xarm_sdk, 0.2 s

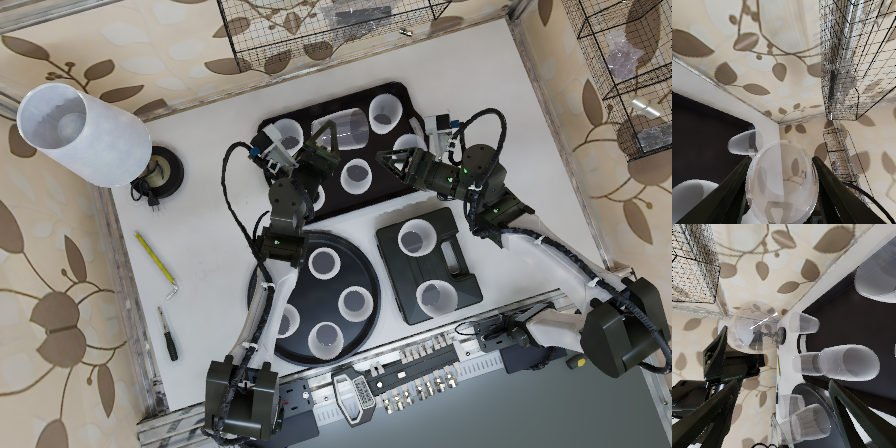R 428 -100 207, 63 71 -30, -1 -38 -92, 94. L 506 12 250, 79 -60 -16, -9 -37 92, 63. Camera 254 64 974, 11 -3 -99, -29 -96 0
right.set_servo_cartesian([428.0, -100.5, 207.1, -108.0, -13.7, -37.1])
right.set_gripper_position(845)
left.set_servo_cartesian([505.6, 12.1, 249.6, 99.8, -20.2, 49.4])
left.set_gripper_position(564)

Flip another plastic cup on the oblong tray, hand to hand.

right.set_servo_cartesian([430.0, -130.9, 191.1, -126.1, -30.3, -25.1])
right.set_gripper_position(850)
left.set_servo_cartesian([528.7, 5.5, 216.6, 117.3, -37.8, 40.7])
left.set_gripper_position(196)
